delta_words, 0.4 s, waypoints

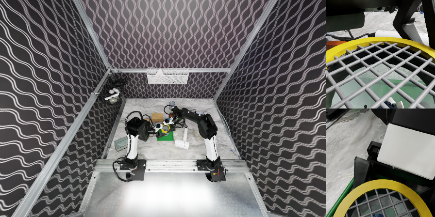R 18 797 407, -75 54 -39, -46 0 89, 79. L 12 843 405, 99 14 9, 9 0 -100, 70. Camera 887, -1 78 63, 100 1 0

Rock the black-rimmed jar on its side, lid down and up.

R left 5 up 1 away 11 cw 9 close 11 L left 1 tipaway 0 close 9
